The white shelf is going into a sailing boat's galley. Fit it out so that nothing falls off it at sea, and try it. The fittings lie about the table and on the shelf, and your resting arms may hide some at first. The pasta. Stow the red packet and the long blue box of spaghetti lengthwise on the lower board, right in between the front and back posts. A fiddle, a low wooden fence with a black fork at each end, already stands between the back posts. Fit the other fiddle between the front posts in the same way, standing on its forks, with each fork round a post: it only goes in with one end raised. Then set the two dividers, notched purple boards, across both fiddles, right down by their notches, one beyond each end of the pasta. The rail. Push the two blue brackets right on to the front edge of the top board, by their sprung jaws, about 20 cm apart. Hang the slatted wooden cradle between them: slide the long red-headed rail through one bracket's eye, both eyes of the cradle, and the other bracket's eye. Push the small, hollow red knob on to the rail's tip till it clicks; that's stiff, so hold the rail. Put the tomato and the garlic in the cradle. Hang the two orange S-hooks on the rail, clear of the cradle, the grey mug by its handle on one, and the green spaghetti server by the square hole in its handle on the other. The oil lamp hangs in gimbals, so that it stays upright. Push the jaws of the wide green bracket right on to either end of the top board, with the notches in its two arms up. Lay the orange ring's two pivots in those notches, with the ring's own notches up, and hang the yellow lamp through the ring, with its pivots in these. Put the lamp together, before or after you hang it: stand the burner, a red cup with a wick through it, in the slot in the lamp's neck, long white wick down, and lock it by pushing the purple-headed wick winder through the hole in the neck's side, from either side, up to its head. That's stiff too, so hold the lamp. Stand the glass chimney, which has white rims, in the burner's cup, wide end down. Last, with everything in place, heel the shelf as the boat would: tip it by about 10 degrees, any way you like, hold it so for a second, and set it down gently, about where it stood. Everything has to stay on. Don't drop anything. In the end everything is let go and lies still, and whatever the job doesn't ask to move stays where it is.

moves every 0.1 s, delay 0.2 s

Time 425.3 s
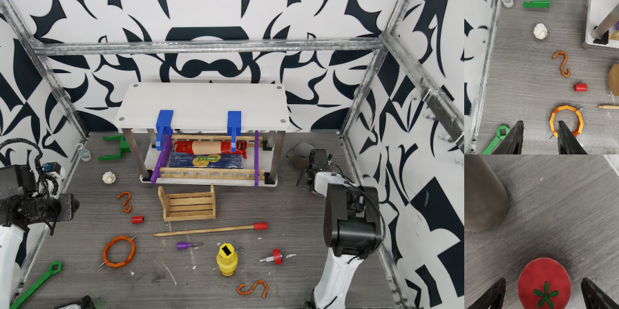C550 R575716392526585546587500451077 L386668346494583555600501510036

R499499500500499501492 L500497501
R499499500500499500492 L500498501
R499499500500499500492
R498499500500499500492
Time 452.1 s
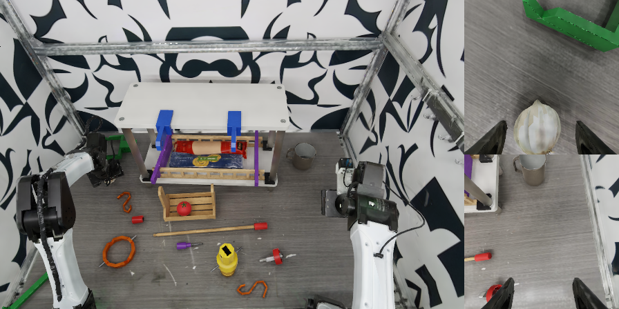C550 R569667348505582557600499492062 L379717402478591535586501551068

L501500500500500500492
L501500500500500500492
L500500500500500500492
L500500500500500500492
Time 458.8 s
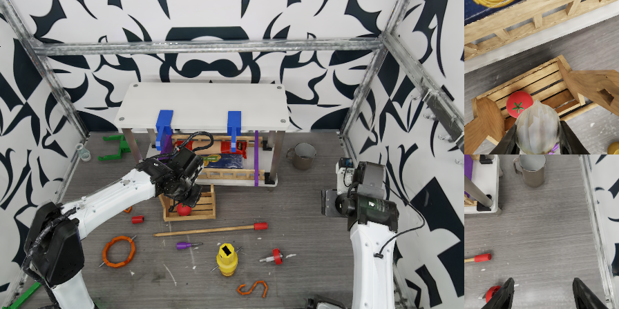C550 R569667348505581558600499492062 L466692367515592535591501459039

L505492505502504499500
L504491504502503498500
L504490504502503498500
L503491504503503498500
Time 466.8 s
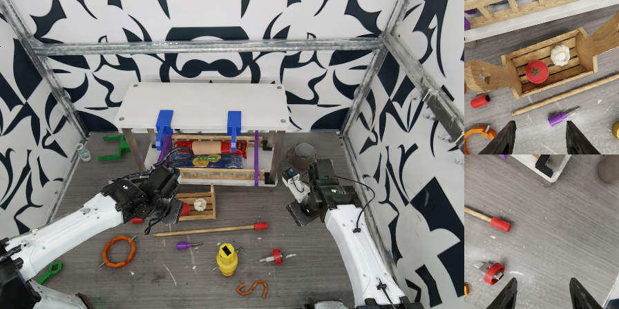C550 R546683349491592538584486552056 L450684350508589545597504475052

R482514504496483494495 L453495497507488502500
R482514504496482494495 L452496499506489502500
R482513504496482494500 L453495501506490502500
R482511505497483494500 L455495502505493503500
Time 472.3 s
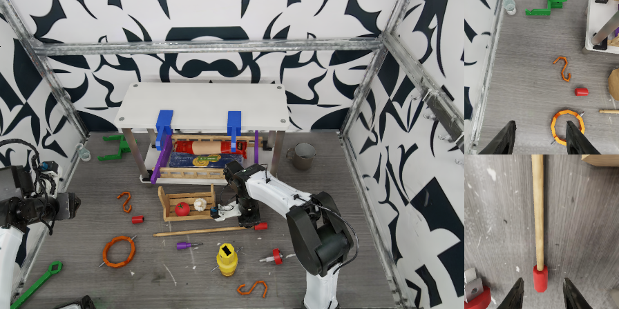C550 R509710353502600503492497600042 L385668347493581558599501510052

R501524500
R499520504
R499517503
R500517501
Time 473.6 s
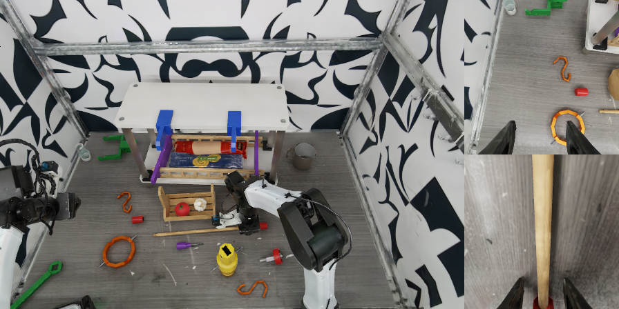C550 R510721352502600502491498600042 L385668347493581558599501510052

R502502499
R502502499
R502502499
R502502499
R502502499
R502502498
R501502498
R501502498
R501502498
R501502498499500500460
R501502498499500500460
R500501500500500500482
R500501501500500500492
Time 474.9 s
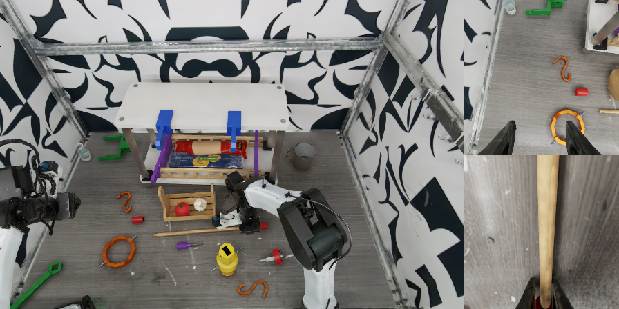C550 R511721351503600501491499600009 L385668347493581558599501510052

R500501501500500500492
R500501501500500500492
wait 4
R500485500
R500469500
R504454500503500501492
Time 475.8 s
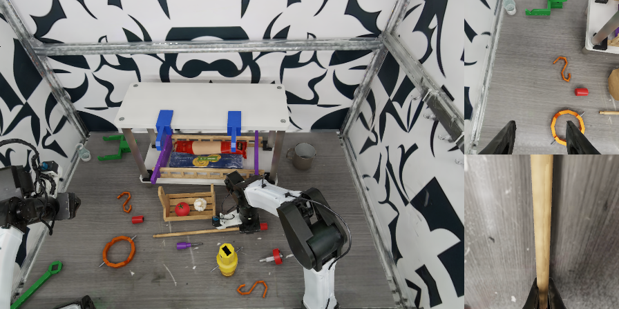C550 R511721351503600501491499600009 L385668347493581558599501510052

R507444500505501502492
R523442497513501503492
R537443499520502503492
R549448499524502503492
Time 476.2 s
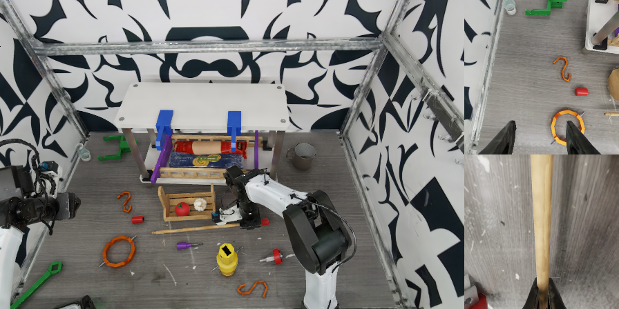C550 R512709352503600504491496600009 L385668347493581558599501510052

R551453502526502502492
R550455508528500501492
R548454511530499501492
R549452514531498500492
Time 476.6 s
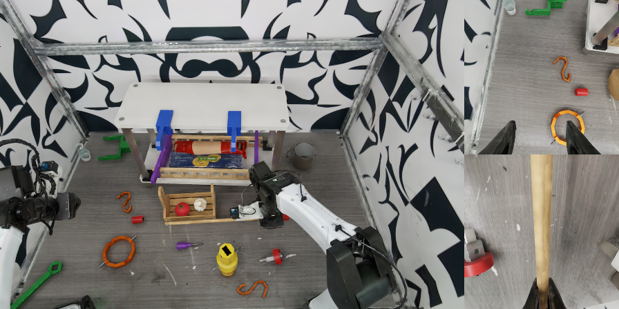C550 R529695349502597525495475597009 L385668347493581558599501510052

R549450515531498500492
R548448517531497499492
R547447518531496499492
R543444518532494499492
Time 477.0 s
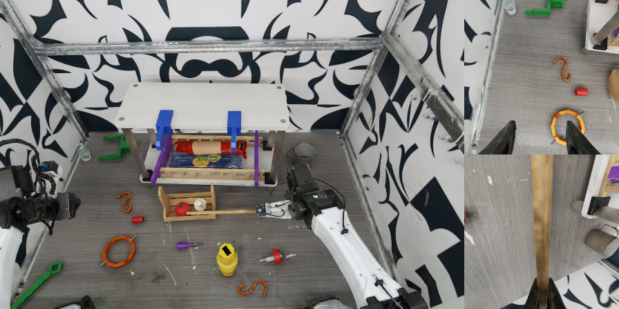C550 R548682351505587549498451587009 L385668347493581558599501510052

R541441519533493499492
R538438521534491499492
R537435522535491499492
R534430523536491499492
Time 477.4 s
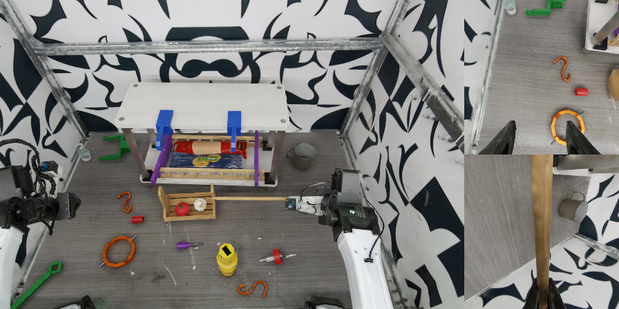C550 R567670353509573568500432573009 L385668347493581558599501510052

R532422524538491499492
R515432521532490497492
R515428521532491497492
R518425519533492497492
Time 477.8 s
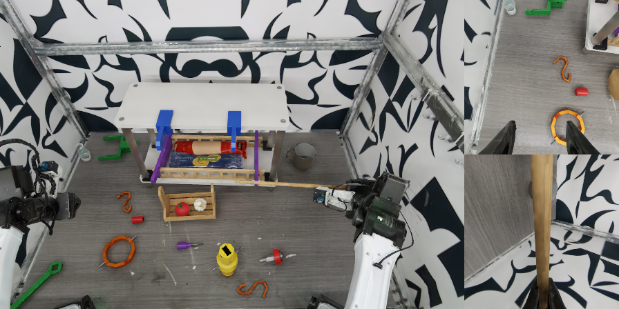C550 R582658357510556583504417556009 L385668347493581558599501510052

R517427523531495497492
R507431526529496497492
R490443525523495496492
R486453519519496496492
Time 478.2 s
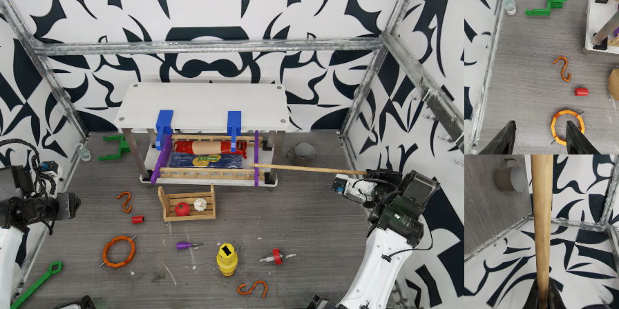C550 R589648363508540591504408540009 L385668347493581558599501510052

R487459513515497496492
R492462510513499496492
R494465509512500496492
R494466509512500496492
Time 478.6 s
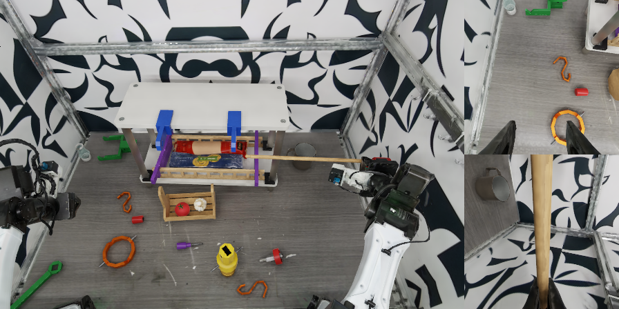C550 R586645367504535594503406535009 L385668347493581558599501510052

R493466509512501496492
R496466506512501496492
R498465504512501496492
R500465502512501496492
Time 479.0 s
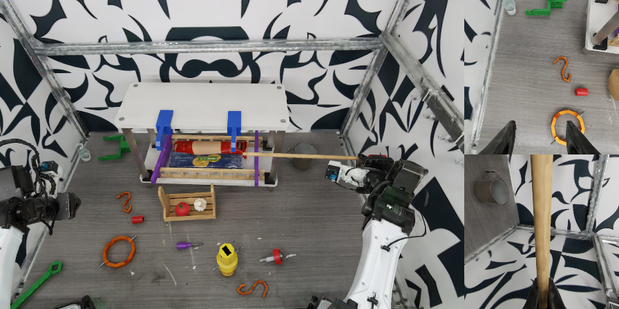C550 R584645370504535594503406535009 L385668347493581558599501510052

R499465502512500496492
R499465502512500496492
R498465502512500496492
R498465502512500496492
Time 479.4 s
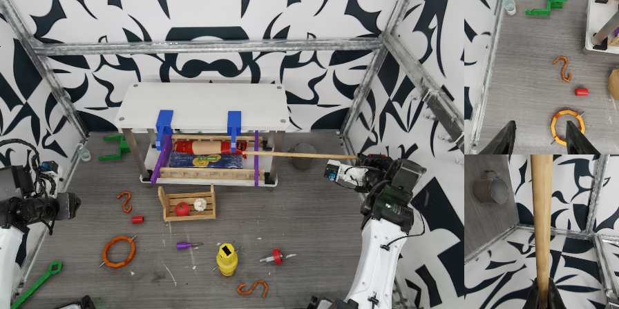C550 R584645370505535594503406535009 L385668347493581558599501510052

R498466502512500496492
R498465502512500496492
R498466502512500496492
R497465502512499496492
R497466502512499496492
R497466502512499496492
R500500500500500500492
hold
R500498500
R499488499504500498492
R498482499506500497492
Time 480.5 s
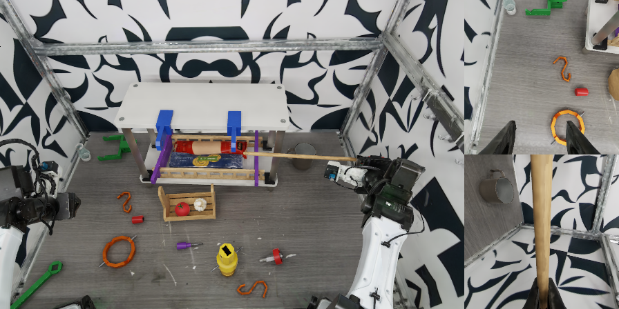C550 R585649370504540591505408540009 L385668347493581558599501510052

R498481500507500497492
R498480500507500497492
R498480500508499497492
R498479500508499497492
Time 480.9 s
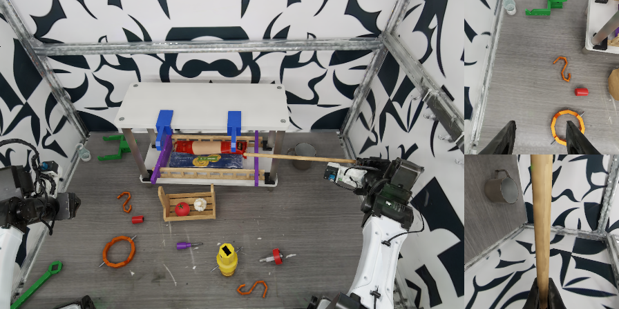C550 R585650370505541591506409541009 L385668347493581558599501510052

R497470501511499496492
R495454502517498494492
R494445502520498493492
R494446501520498493492
R494451500518498494492
R494456500516498495492
R494460500514498496492
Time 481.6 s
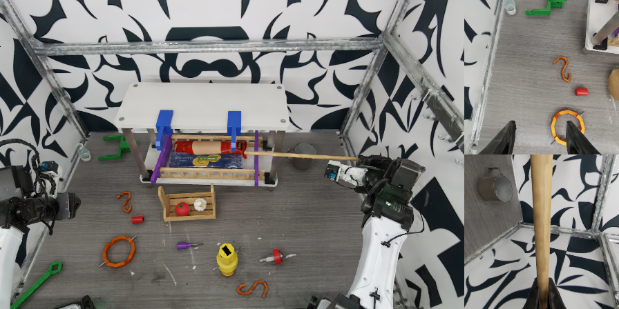C550 R585646370506537593503407536009 L385668347493581558599501510052

R494461499514498496492
R493462499513498496492
R493462499513498496492
R493462499513498496492
R494462499513498496492
R493462499513498496492
R494465500512498496492
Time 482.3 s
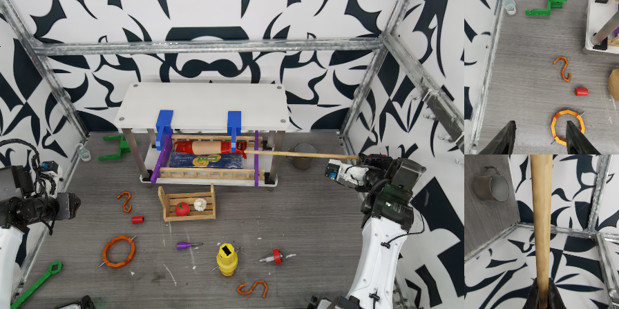C550 R585645370506535593503406535009 L385668347493581558599501510052

R494469500511498497492
R495472500510498497492
R495472500510498497492
R495472500510498497492
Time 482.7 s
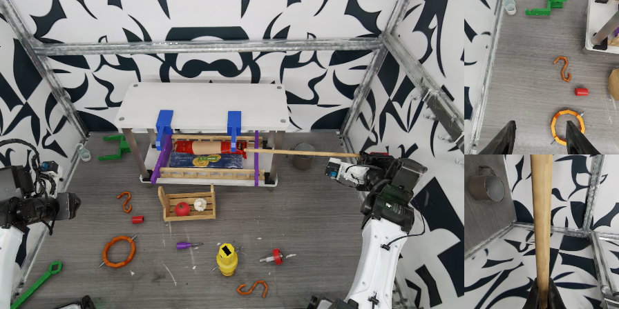C550 R585643370506533594503406533009 L385668347493581558599501510052

R495472500510498497492
R495472500510498497492
R495472500510498497492
R495472500510498497492
R495475500509498497492
R496481501507498498492
R498491501504499499492
R499497501
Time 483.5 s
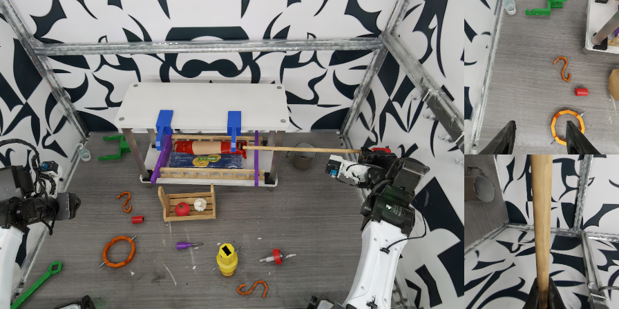C550 R584637370506526596500403526009 L385668347493581558599501510052

hold
hold
hold
L513507502505501501495
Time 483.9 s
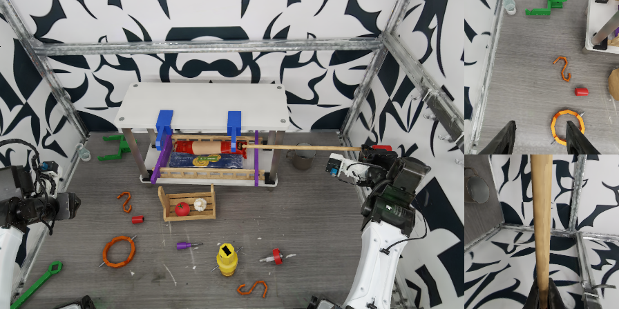C550 R584636370505524597500403524009 L385668347493581558599501510052

L525515503510501501495
L535518505514501501500
L534510508518499501500
L531505513521497501500
L529505513522496500500
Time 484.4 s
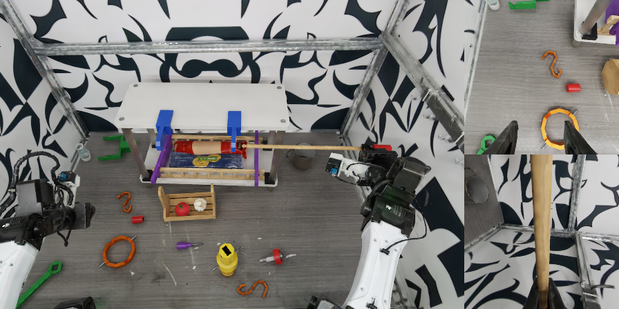C550 R584636370505524597500403524009 L396677345497578563600501503048

R500502500 L529504513522495500495
R500502500 L529502513523494499495
R501502500 L529500514523493499500
R501502500 L528500514523492498500
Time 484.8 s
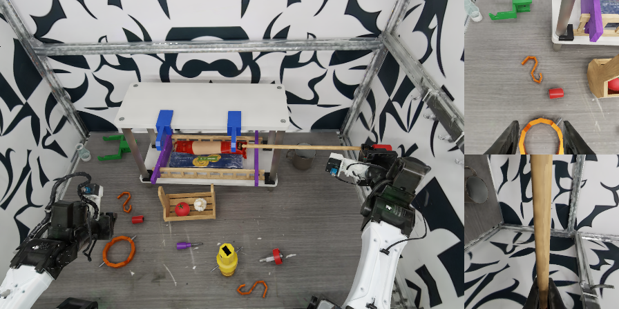C550 R584636370505524597500403524009 L410685345499567574600503498044

R501502500 L528499515524491497500
R501502500 L528498515525491496500
R501502500 L528500517524491496495
R501502500 L528499518525490495495
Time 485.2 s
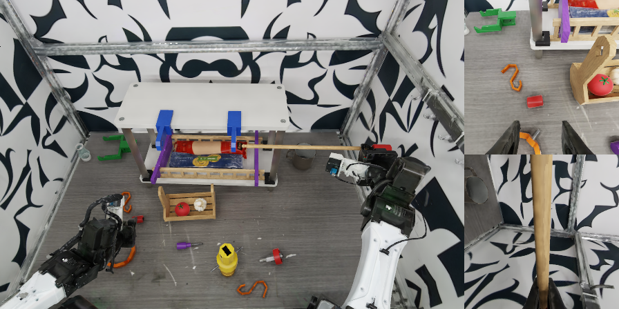C550 R584636370505524597500403524009 L422692346500555584600505496044

R501502500 L527494519525491493500
R501502500 L519487517523491492500
R501502500 L515482517521492491500
R500502500 L514480517520492490500
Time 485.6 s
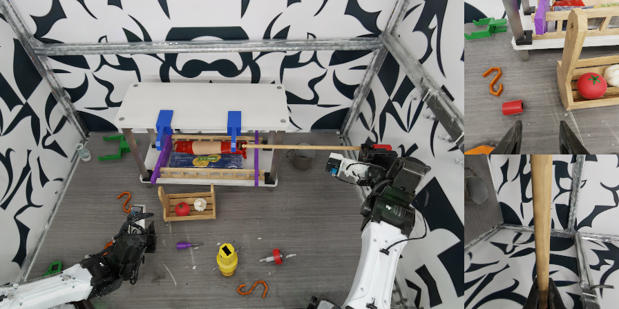C550 R584636370505524597500403524009 L432701348497544590600510499039

R500502500 L514488514517494493500
R500502500 L511491511514495494500
R500502500 L509489510513496494500
R500502500 L508487509512496495500
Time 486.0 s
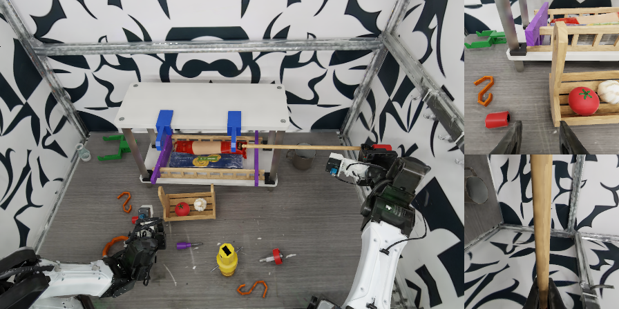C550 R584636370505524597500403524009 L436701352495533594600505503039

R500502500 L507490507510497497500
R500502500 L507492506508498498500
R500502500 L507493506508498498500
L507494506507498499500
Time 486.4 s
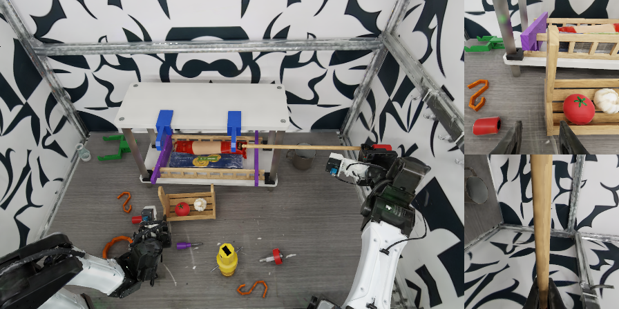C550 R584636370505524597500403524009 L438701354494526596600502505039

L506493505506498499500
L505490504505498499500
L504488504504498498500
L503491503503499499500
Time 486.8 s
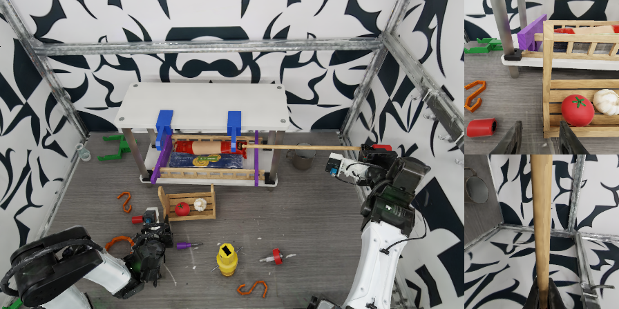C550 R584636370505524597500403524009 L439702355494523597600501506039

L502493503
L502493503
L502493503
L502494502
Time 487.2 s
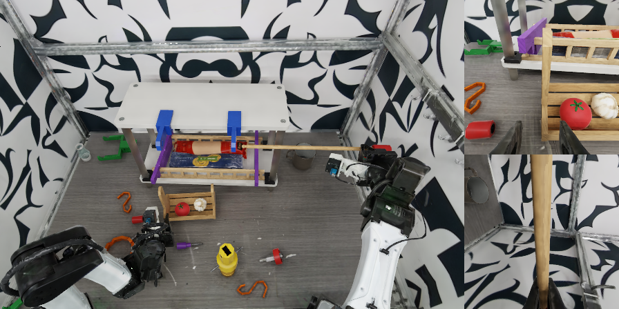C550 R584636370505524597500403524009 L440701355494522597600500506039

L502494502
L502494503
L502494503
L502494502
L502494502
L502494502
L502494502
L502494502
L509489507503500499500
L515484511504502497500
L516486522504503497500
L512492530503504499500
L507499532502503500500
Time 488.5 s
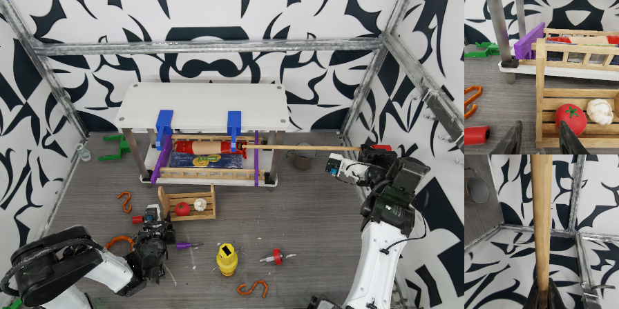C550 R584636370505524597500403524009 L443698357495519598600497505039

L504502530501503501500
L506500526502504501500
L506499524502504500500
L506498518502504500500
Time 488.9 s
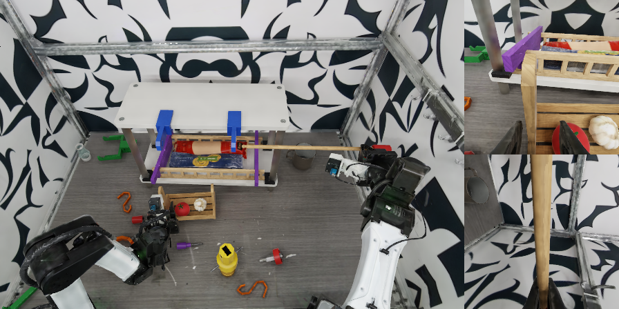C550 R584636370505524597500403524009 L443699366495519598600498505039

L503500508501503500500
L501501502500502501500
L498503499
L496506497499500502500
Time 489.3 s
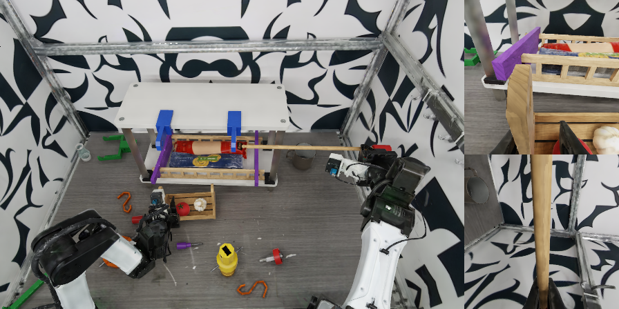C550 R584636370505524597500403524009 L443699370497518598600498504039

L494507496498499502500
L493508496498499502500
L493507496
L494506497
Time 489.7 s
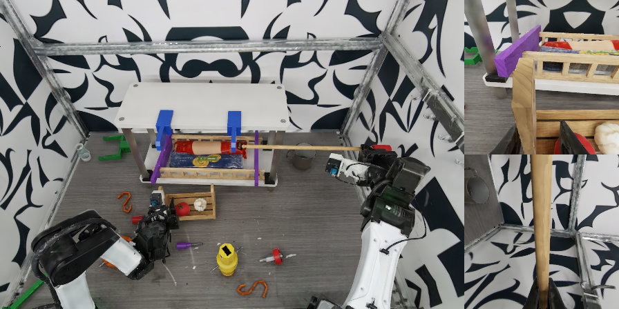C550 R584636370505524597500403524009 L442701369496519598600499504039

L496503499
L497502500
L497502501
L497502501
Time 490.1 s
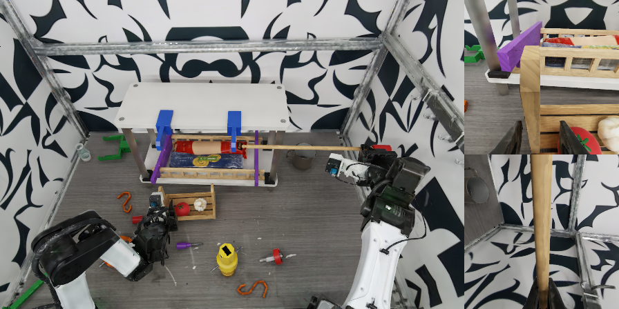C550 R584636370505524597500403524009 L441702368496520598600500504039

L497502500
L497502500
L497502500
L497502500
L497502501
L497502501
L497501501
L498500500
L498500500
L498500500
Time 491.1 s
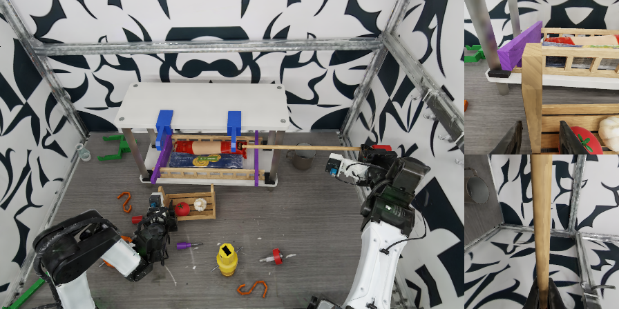C550 R584636370505524597500403524009 L441702368496520598600500504039

L498500501
L498500501
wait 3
L499500500500499500461
L499500500500499501461
L500500500500499501485
L500500500500500500494
L500500500500500500494
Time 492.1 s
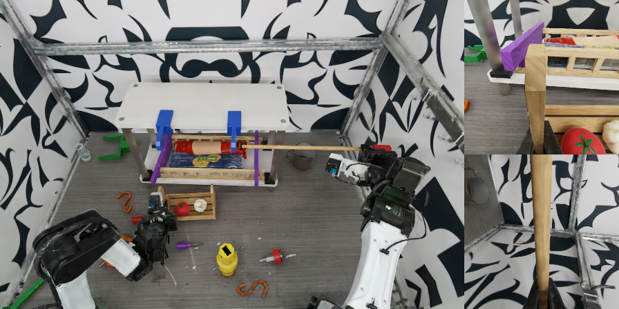C550 R584636370505524597500403524009 L441702368495520598600500505008

L500500500500500500494
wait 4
L502480502503499496494
L503460503505499493494
L503447503506499493494
L504437504508499491494
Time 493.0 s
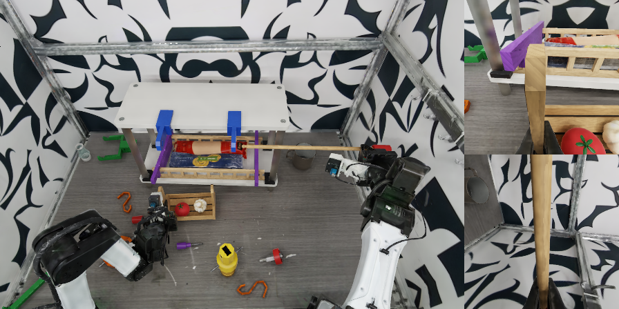C550 R584636370505524597500403524009 L440701368495521598600502505008

L505452505506499493494
L505470504503500496494
L504484503
L504485502501500498494
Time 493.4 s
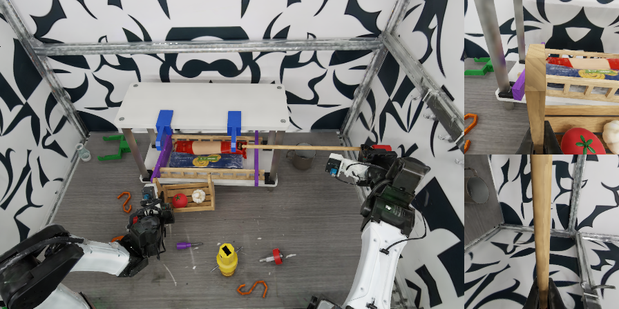C550 R584636370505524597500403524009 L440688368494517598600498506008

L506479502503501496494
L506474503505501494494
L506470504506500493494
L507470505506501493494
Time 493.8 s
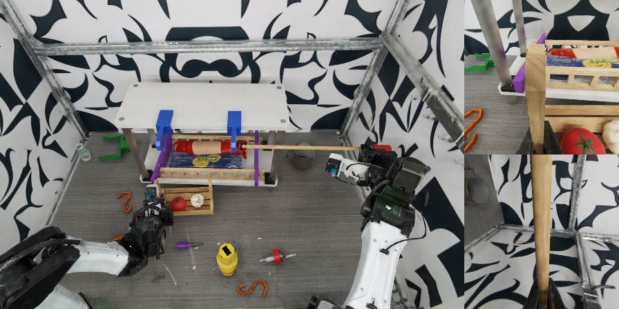C550 R584636370505524597500403524009 L439692367493523597600503506008

L507470505506501494494
L507470505506501494494
L508469504506501494494
L508469505507501493494
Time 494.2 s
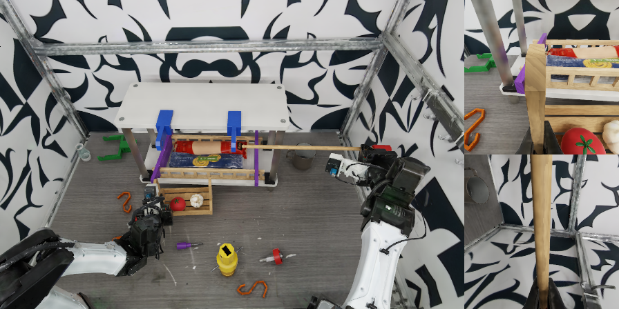C550 R584636370505524597500403524009 L439691367493524597600505506008

L508469504507501493494
L507471504506501494494
L507470504506501495494
L507470505506501494494
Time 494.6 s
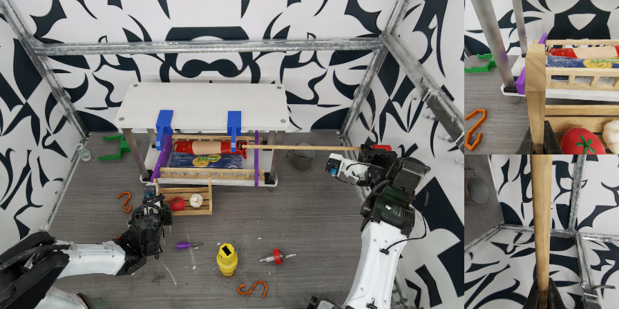C550 R584636370505524597500403524009 L439690367493525597600506506008

L507469505506501494494
L507469504506501494494
L508470504506501494494
L508471505507501493494
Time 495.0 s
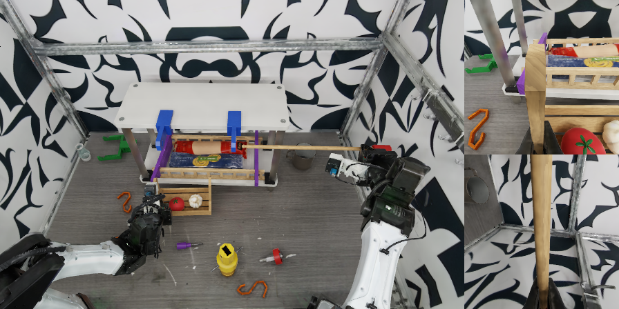C550 R584636370505524597500403524009 L438689367493526596600507506008

L508472505507501493494
L507472505507501493494
L508472505507501493494
L508472505507501493494
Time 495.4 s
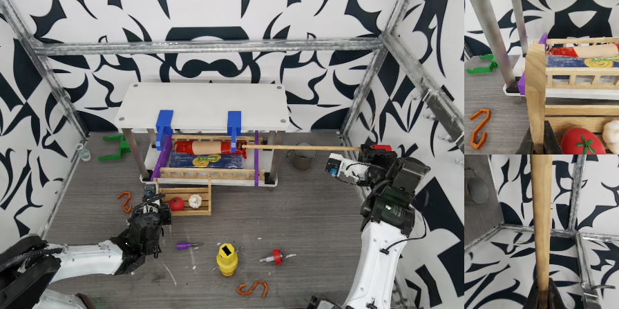C550 R584636370505524597500403524009 L438689367492526596600508506008

L508471505508501492494
L508471505508501492494
L508471506508501492494
L508471505508501492494
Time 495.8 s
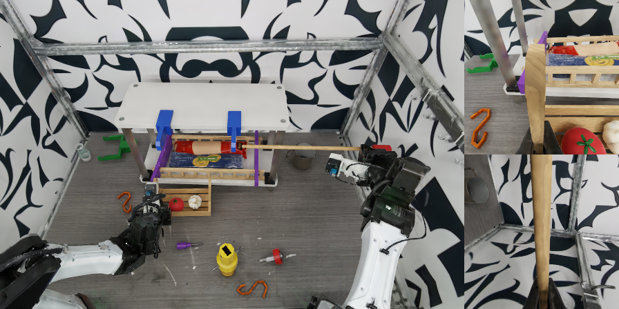C550 R584636370505524597500403524009 L438689367492527596599509506008

L508470505508501492494
L509470505508501492494
L508471505508501492494
L500500500500500500494
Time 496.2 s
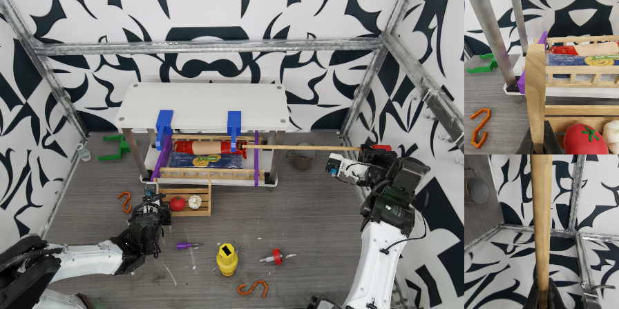C550 R584636370505524597500403524009 L438689367492527596599509506008

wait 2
L503495500
L504491501503500497494
L503490502503500497494
L503490502503500497494
